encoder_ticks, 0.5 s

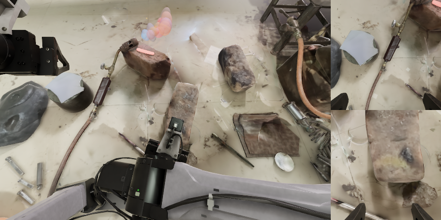R joints 79 82 55 -67 36 101, 132 -18 108, 55 -18 -82, -34 -94 -3, 59. L joints 12 77 98 -83 6 11, 281 256 304, 47 1 -89, 0 -100 -1, 92. Camera 54 1 555, 41 -3 -91, -3 -100 2
2944,2986,2677,1285,2455,3197,59,2187,2928,3166,1102,2119,2176,92

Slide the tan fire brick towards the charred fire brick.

2946,2991,2675,1258,2478,3206,58,2187,2928,3166,1102,2119,2176,92
